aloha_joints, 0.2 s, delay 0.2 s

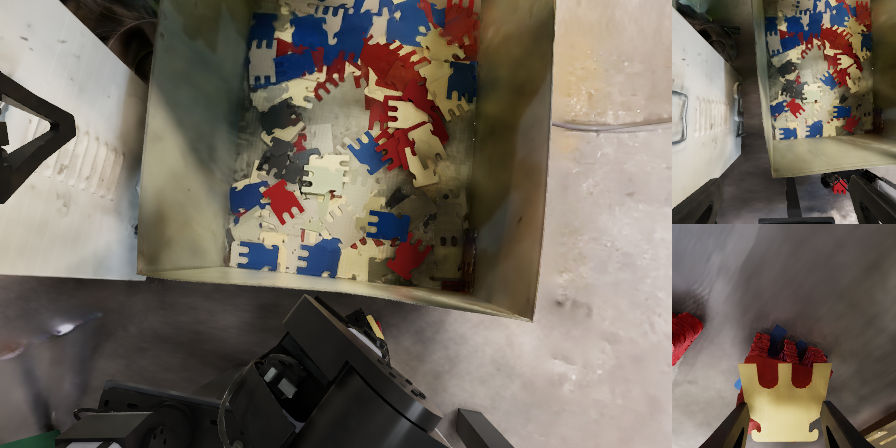R joints 61 149 48 13 1 -68, 120 7 50, 1 1 -100, 78 63 1, 53. L joints 11 78 98 -84 7 10, 278 259 591, 45 -2 -89, 0 -100 3, 92. Camera 207 4 803, 16 11 -98, 16 -98 -8
[0.198, 1.353, 1.715, -1.470, 0.128, 0.172, 1.00, 1.064, 2.601, 0.830, 0.219, 0.013, -1.188, 0.58]

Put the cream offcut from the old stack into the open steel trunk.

[0.198, 1.353, 1.715, -1.470, 0.128, 0.172, 1.00, 1.067, 2.601, 0.830, 0.204, 0.014, -1.185, 0.52]
